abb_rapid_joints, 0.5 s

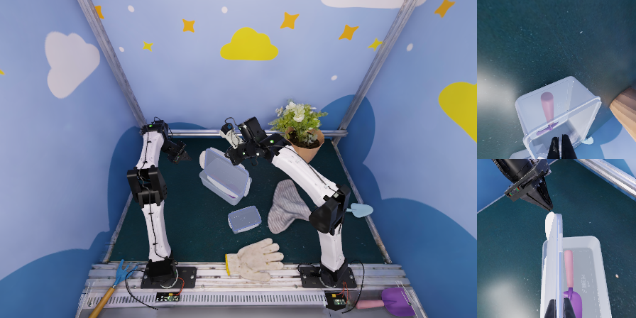R joints 41 117 125 -51 -14 -3, 390 86 277, 38 63 -68, 78 -61 -13, 1. L joints 9 136 134 -81 35 -39, 487 281 133, 16 -54 -82, 69 -53 49, 0. Camera -124 52 876, 64 -1 -77, 0 -100 1
T_ROB_R: MoveAbsJ [40.8,117.4,125.0,-51.4,-14.2,-2.6], vmax, fine, tool0;
T_ROB_R: g_MoveTo 1.5;
T_ROB_L: MoveAbsJ [8.8,136.5,134.3,-81.4,34.6,-38.9], vmax, fine, tool0;
T_ROB_L: g_MoveTo 0.0;

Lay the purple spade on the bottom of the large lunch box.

T_ROB_R: MoveAbsJ [42.9,119.1,128.6,-50.7,-11.5,-0.7], vmax, fine, tool0;
T_ROB_R: g_MoveTo 0.0;
T_ROB_L: MoveAbsJ [8.8,136.5,134.3,-81.4,34.8,-38.9], vmax, fine, tool0;
